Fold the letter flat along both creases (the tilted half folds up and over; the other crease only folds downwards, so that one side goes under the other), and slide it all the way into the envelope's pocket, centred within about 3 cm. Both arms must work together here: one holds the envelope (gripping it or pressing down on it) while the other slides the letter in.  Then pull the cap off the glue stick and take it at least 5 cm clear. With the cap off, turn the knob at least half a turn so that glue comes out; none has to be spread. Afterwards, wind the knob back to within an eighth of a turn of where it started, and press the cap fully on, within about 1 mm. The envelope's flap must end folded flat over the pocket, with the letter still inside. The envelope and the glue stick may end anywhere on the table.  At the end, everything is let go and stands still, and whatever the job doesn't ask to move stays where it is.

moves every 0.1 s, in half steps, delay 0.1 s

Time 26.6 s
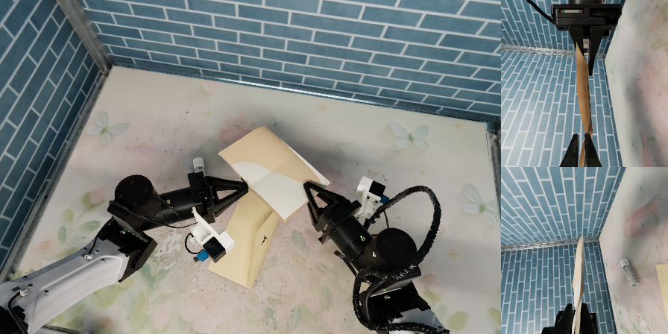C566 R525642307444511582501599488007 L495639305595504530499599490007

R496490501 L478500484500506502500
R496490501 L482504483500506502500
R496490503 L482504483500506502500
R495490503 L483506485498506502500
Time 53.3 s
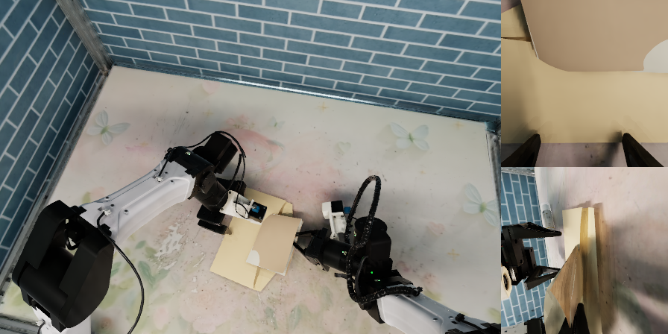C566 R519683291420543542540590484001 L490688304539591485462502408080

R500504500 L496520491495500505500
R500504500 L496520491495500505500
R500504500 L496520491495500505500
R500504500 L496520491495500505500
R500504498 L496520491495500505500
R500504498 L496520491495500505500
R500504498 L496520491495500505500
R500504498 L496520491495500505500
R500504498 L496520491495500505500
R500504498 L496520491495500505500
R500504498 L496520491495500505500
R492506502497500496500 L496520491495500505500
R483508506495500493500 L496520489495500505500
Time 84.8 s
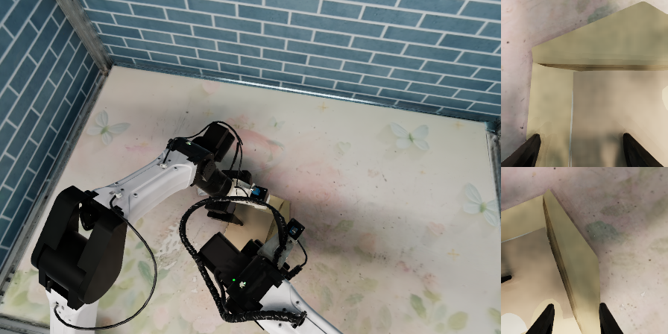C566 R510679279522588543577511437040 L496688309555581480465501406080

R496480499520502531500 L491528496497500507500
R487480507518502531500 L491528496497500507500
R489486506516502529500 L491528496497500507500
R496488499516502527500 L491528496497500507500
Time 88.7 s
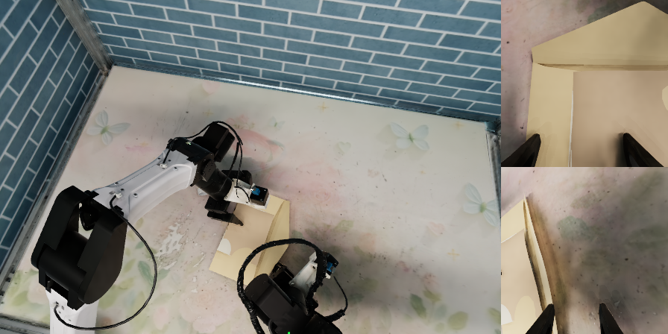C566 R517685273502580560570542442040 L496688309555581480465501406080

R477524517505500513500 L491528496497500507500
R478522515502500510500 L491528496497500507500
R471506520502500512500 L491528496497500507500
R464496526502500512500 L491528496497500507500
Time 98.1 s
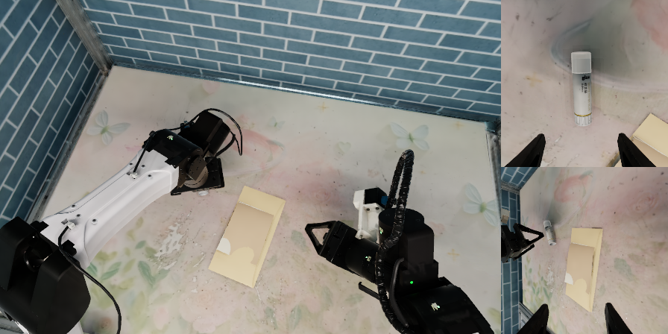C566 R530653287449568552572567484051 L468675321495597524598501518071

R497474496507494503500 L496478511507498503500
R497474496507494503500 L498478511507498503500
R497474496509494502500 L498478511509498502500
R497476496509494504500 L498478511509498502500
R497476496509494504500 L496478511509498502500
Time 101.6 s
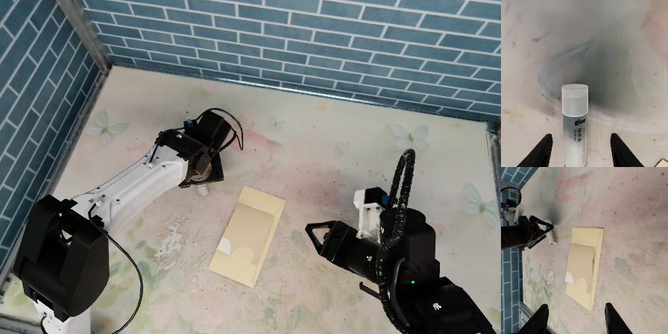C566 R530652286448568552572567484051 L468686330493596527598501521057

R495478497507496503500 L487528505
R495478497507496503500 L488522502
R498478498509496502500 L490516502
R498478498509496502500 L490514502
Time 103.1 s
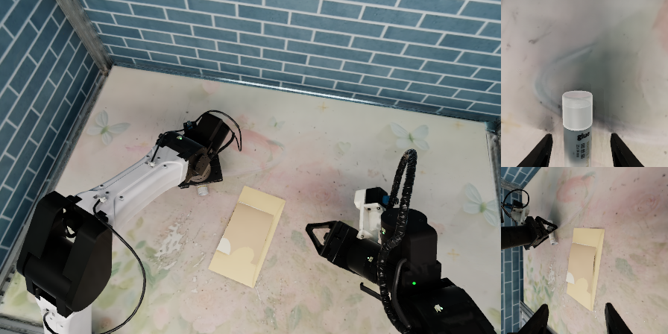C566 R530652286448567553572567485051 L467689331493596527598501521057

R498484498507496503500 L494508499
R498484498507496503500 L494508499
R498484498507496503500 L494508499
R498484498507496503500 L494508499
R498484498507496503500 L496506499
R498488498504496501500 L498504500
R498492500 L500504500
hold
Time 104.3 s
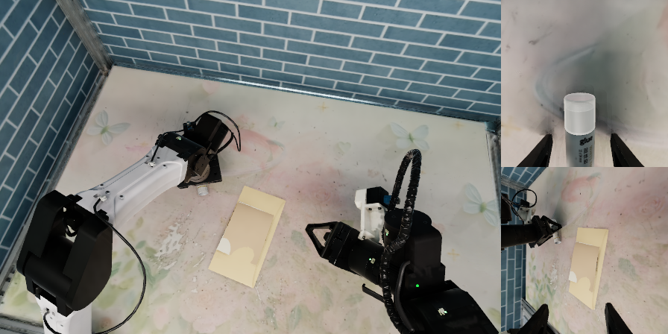C566 R530650286446566553572568488051 L467689331493596527598501521048

L500500498498498500474
L500500498500498500488
L500500498500498500489
R500504500 L500500498500498500489
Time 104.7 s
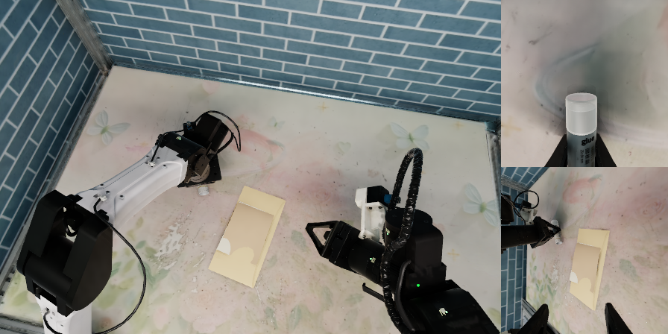C566 R529649286446565553572568488051 L467689331493596527598501521024

R500504500
R500504500
R500504500
R500504498
R500504500
R500504500
R500504500
R500504500
R500504500
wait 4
R496498499 L502470498
R491494498 L502440498500502500490
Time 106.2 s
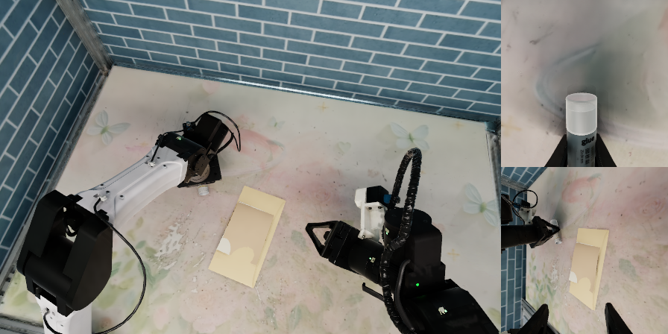C566 R529650286446566553572568488051 L466689331493596527598501521024

R487492498 L502412498
R492494500 L503410504
R487492498 L515400505515518491490
R485490497 L522396496522532489490
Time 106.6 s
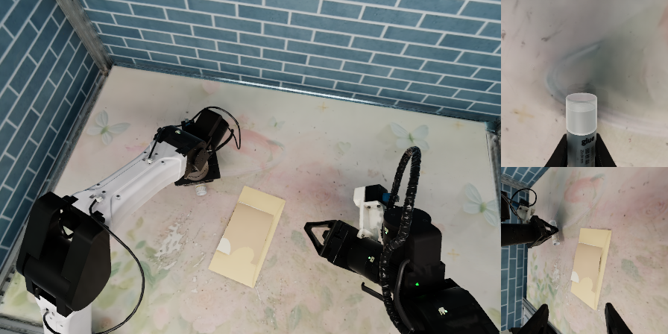C566 R529648286446565553572569489051 L466685330491597524598504521024

R481488498 L528404488526546487490
R481488498 L537414493529554484490
R484490499500506498500 L548432496531558483490
R485490499498506498500 L551442498533560481490
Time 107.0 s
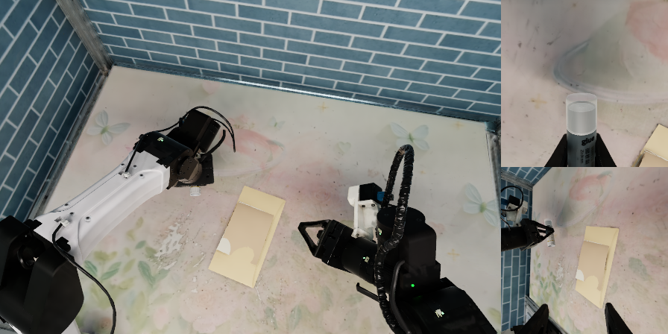C566 R525646286445565552572569490051 L466676326498595532600500506024

R485490499498506498500 L553444502535560481490
R485488499498508498500 L556440505536562478490
R484490499500508498500 L561434508540562478490
R485492499498508498500 L561434508540562478490
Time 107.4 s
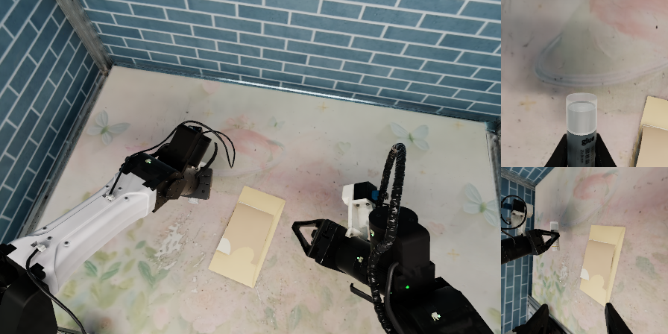C566 R522644285445565553572569490051 L468675321511592538598496481024

R486490501498506498500 L563436508540562478490
R486488501500506498500 L563434508542564477490
R484490501500506498500 L562434506542564477490
R484492499500506498500 L560430504544564477490
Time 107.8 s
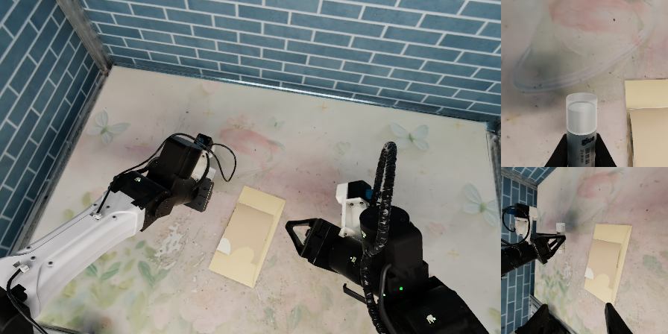C566 R519641285445565553572569491051 L472675317528587541588494454024

R484490501498508498500 L560428506544564475490
R484490503498508498500 L558426507546562474490
R484490503500508498500 L556426505546562474490
R484494503500506498500 L556424503546562474490
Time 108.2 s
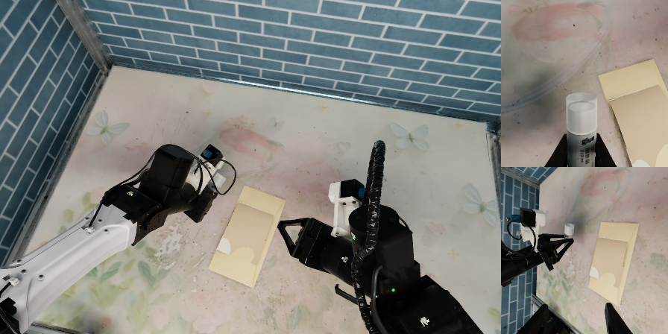C566 R516639285445565552572569490051 L476674314542581541575494434024

R485498505500506498500 L557422501545564472490
R483500507500506498500 L555422501547564472490
R485502509500508498500 L555422497547564472490
R487502509500508498500 L554422495547564472490
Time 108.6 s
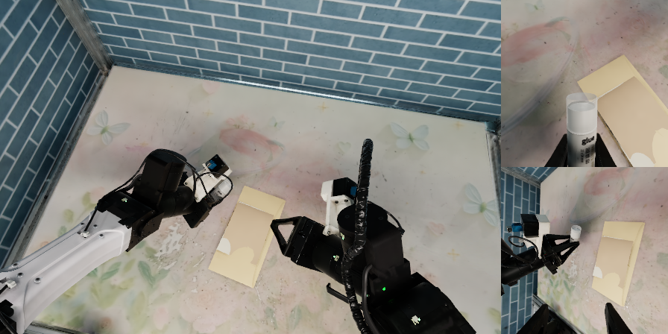C566 R512639285445565552572569490051 L481673311559573535554497416024

R490502510500508500500 L554420493547566472490
R490502512502506500500 L551422492547566472490
R491502514502506500500 L550428486545566472490
R489502515504506499500 L548434484544566475490
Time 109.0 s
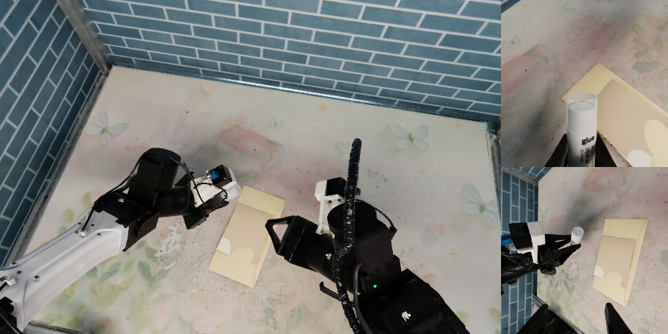C566 R510641285445567551572568489051 L485669309572564527531505405025

R487500517504506501500 L547440482544566475490
R487500517504506501500 L548442484542564473490
R489498518506506501500 L546438487542564473490
R490498520506506501500 L546434487542564473490
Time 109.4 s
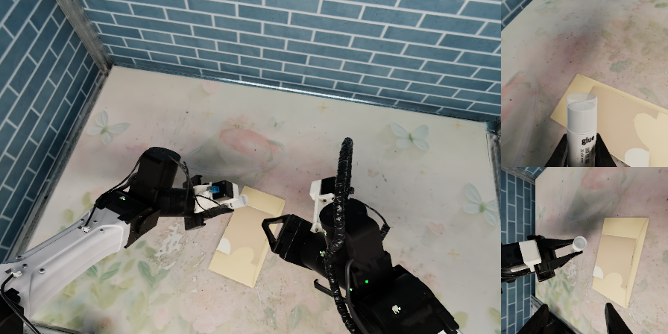C566 R509642286446567550573568488051 L489668305580558515509513401025

R488498521507506503500 L543436481542566473490
R488498521507506503500 L540442478538564474490
R491496516507506503500 L531450482530550476490
R491494514507504503500 L529452480526548476490
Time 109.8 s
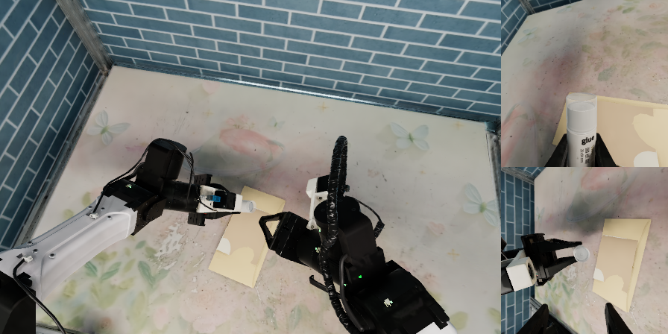C566 R508644288446567550573568487051 L493665303585552502486526405025

R491494514506504501500 L526452478524546477490
R491498514506504501500 L529450480524546477490
R493498514506506501500 L523454483520536478490
R493496516506506501500 L520456486514526479490
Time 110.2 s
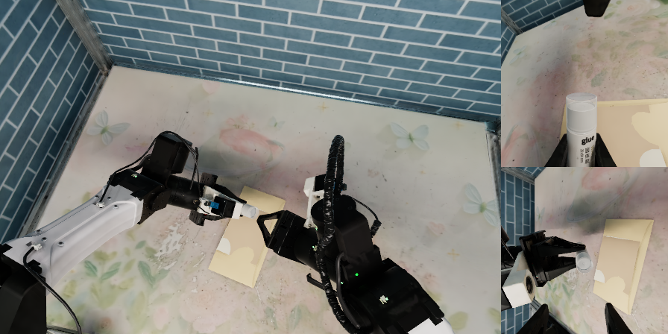C566 R507644288446567550573568488051 L495664301586550491470535411025

R491498516506506501500 L516460491511518482490
R489502518504506501500 L517458494509514482490
R487502519504504501500 L516460497507514482490
R491498516507504503500 L516458497507512482490
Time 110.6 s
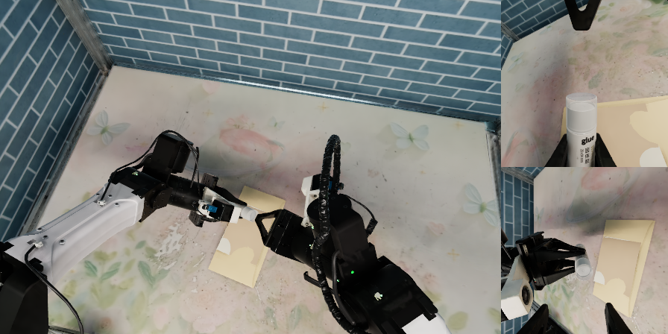C566 R506645289446568550573567487051 L495664301586549489468536412024

R493492514507504503500 L518458496507512482490
R494490511507506503500 L518458498507512482490
R496492509506506501500 L516458499507512482490
R496492509506506501500 L516458499507512482490
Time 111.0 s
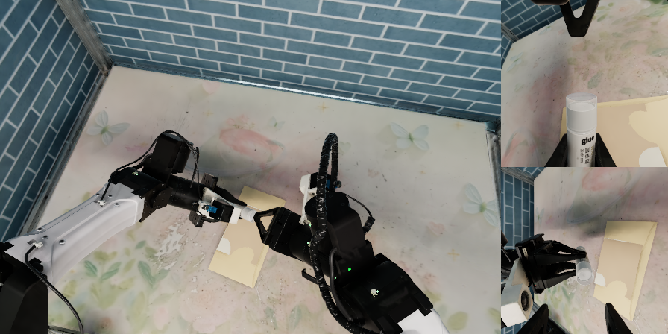C566 R506646290446567551573568488051 L495664300586550489468536413025

R497494507506504501500 L518458498507512482490
R498494509506504501500 L518458498507512482490
R498494509504504501500 L518458500507512482490
R498494509504504501500 L518458500507512482490
R498494509504506501500 L518458500507512482490
R500494508506506501500 L518458500507512482490
R500494508506506501500 L518458500507512482490
R498494509504504501500 L516462499505510483490
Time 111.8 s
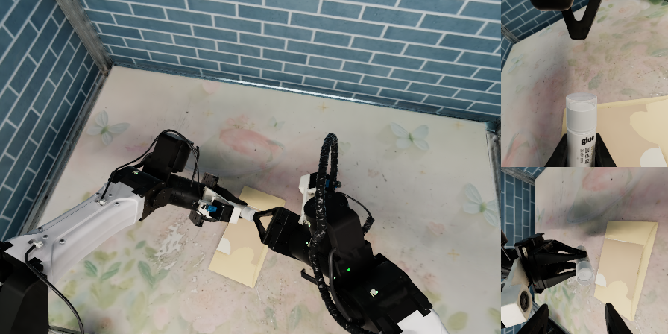C566 R506646290446567551572568488051 L495662301587548488467539414025

R499496506504504501500 L511474494502508487490
R499494506504504501500 L507486493500506492490
R500494508504506501500 L505490495501504494490
R500496508504506501500 L504492497
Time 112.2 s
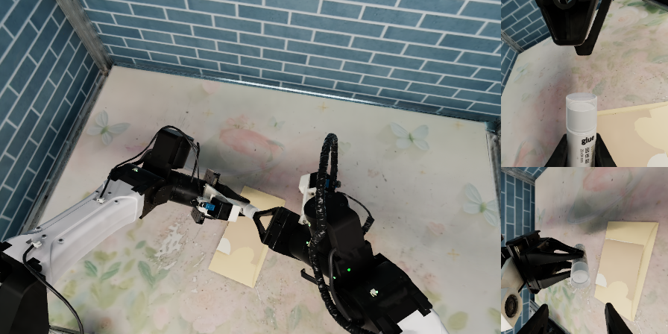C566 R506645290446567551572568488051 L496660301588545487467540415025

R500496508504506501500 L504492497
R500496508504506501500 L504492497
R500496508504506501500 L504492499
R499496506504504501500 L504494497
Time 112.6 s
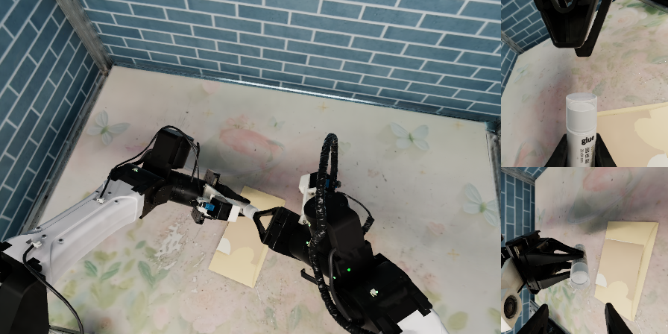C566 R505645290446567551572568488051 L496660301589544486467540415025

R499496506 L504494497
L504494497
L504494499
L504494497
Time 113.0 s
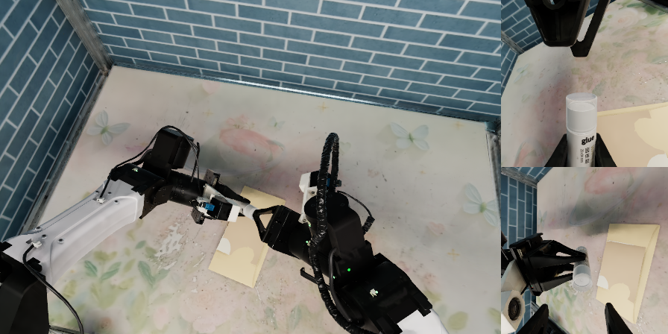C566 R505645291446566552572569488051 L496660301589544486467540415025

L504494499
L502494500
L502494500
L502494500
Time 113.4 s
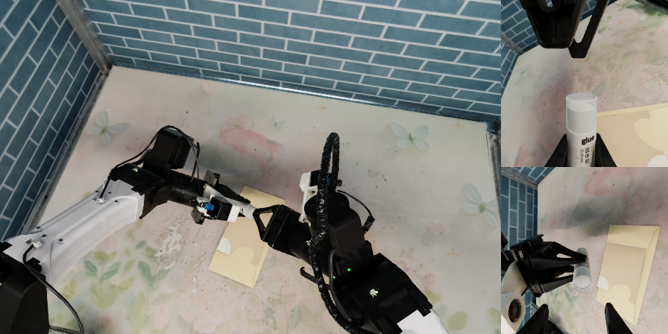C566 R505644291446565553572569488051 L496659300589544486467540415025

R500502498 L502496500
R499504496 L502494500
R491518504 L502496500
R483530507 L502496500
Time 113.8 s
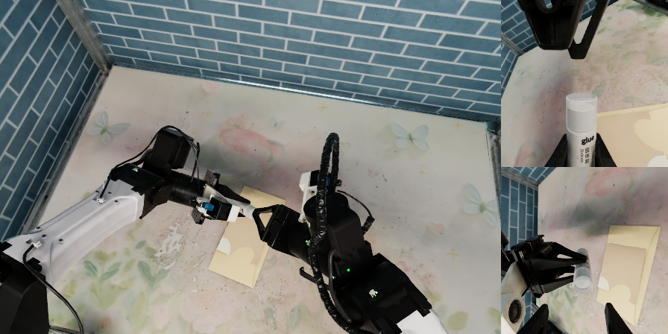C566 R505644292446565553572569488051 L497659300589543486467540415025

R484536509 L502496500
R485538509 L502496500
R489534508 L502496502
R489530508
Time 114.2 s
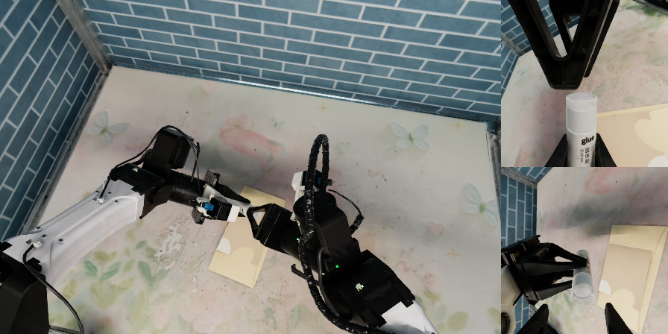C566 R502648293446565553572569489051 L497659300589543486467541415025

R491528506
R493526505
R493524507
R493524507
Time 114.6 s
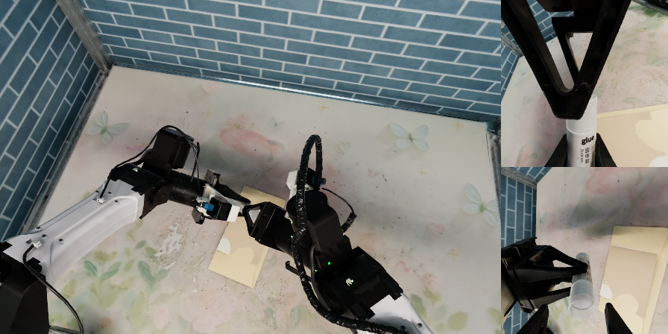C566 R500651295446565554571569489051 L497659300589543486467541415025

R491524508
R495516505
R496510503
R500504502
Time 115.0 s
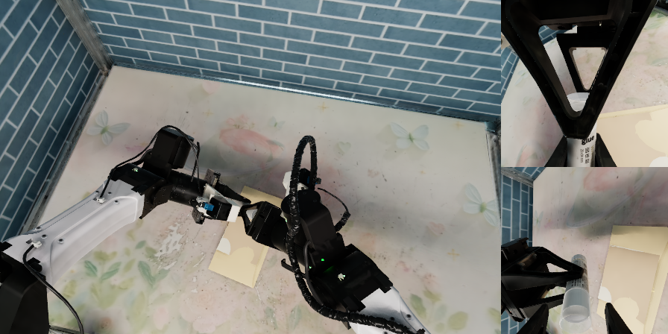C566 R499653296446565553572569488051 L497659300589543486467541415025

hold
R500504500
R500504500
R500506500
R500506500
R500506500
R500506500
R500506498
R500506498
R500504498
R502504500
R502504500
R502504500
R502504500
R502504500
R502504500
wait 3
R502502500500500500461
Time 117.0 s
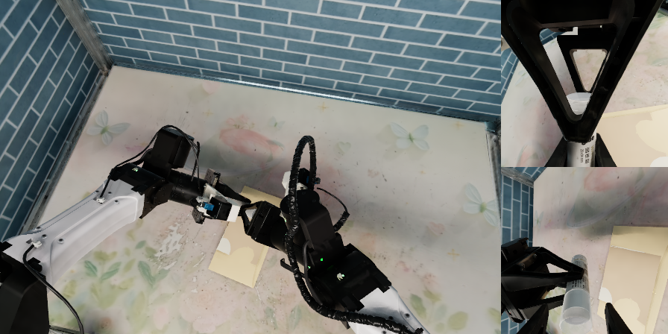C566 R499653296446565553572569488051 L497659300589543486467541415025

R502502500500500500460
R502502500500500500478
R502502500500500500488
R502502500500500500488
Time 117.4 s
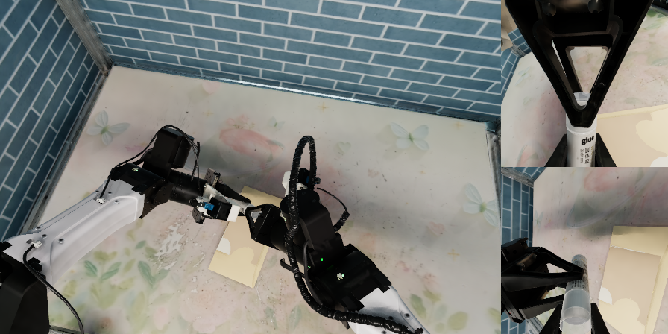C566 R499653296446565553572569488024 L497659300589543486467541415025

R502502498500500500488
R502492500 L493512505501496506490
R502482502503500504490 L486522513500492510490
R503472504505500503490 L479534518501488516490
R503462504507500505490 L472544524500484520490
R505452503509500506490 L467554529501482524490
R505444505512502508490 L460566535500478531490
R507434505514502507490 L453576540499476535490
R507424507516502509490 L446586544500472539490
R509414506518502511490 L436596548498468543490
R509404506521502512490 L429606553500466549490
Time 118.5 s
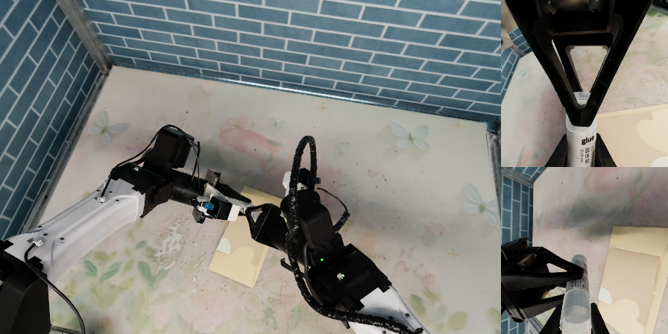C566 R499653296446565554572569488024 L497659301589543486466541415025

R521406492516502509490 L429606551498466549490
R530408478514502507490 L429604551498466549490
R538410466509500506490 L429604551500466549490
R541414461507500505490 L427606551500464549490
R531426463507496505490 L435592542498470541490
R514472469 L465552509497486525490
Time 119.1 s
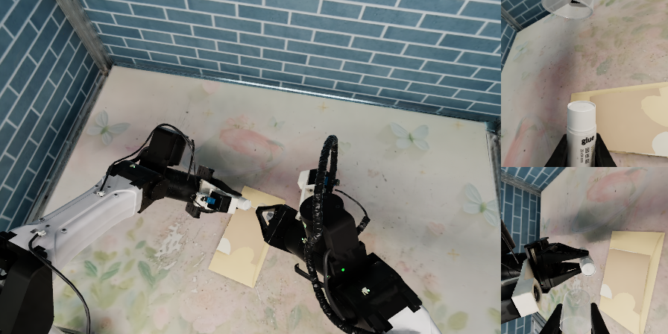C566 R505642293446560559569572490024 L490669308583556497472537411025

R512504469493494495490 L480530500497492515490
R512506469491494496490 L481524498496494513490
R514498469493494495490 L483522497496494511490
R514490469495494497490 L483522497498494511490
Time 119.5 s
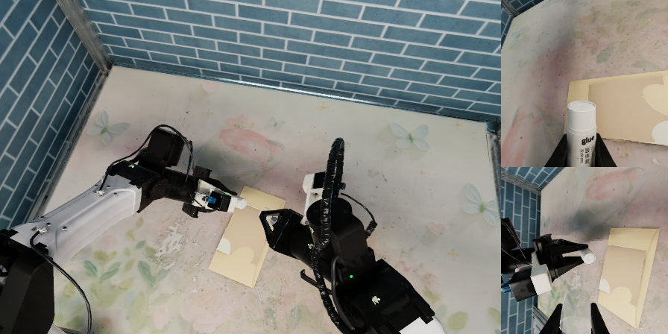C566 R506644291447564556571570488024 L489670308581558498472536411025

R514486469498494498490 L485520497498496511490
R514488471498494498490 L485520497498496509490
R511490475 L485520497498496509490
R508492480 L485520497498496509490
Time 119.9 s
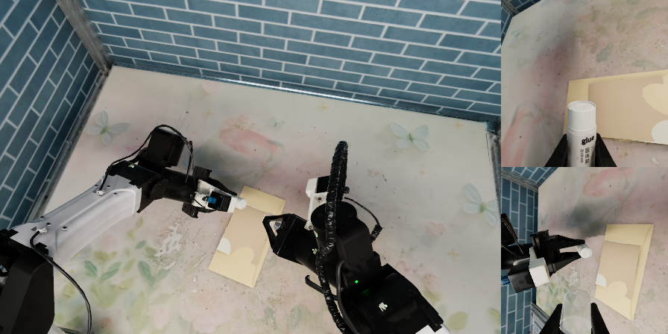C566 R508644289447565555571569488024 L489670308581559498472536411025

R505492483 L485520497498496509490
R505490483 L485520497498496509490
R503488485 L485520497498496509490
R503488485 L489518494498496509490
